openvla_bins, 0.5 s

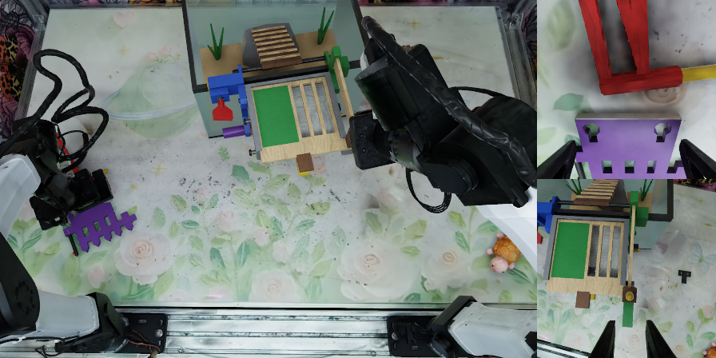R 143 -71 593, -11 -22 97, 97 -22 6, 28. L -368 57 859, 1 34 94, 89 -44 15, 93. Camera 844, -2 -34 -94

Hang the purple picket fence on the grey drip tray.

128 128 128 128 128 128 76 128 131 134 128 128 128 254
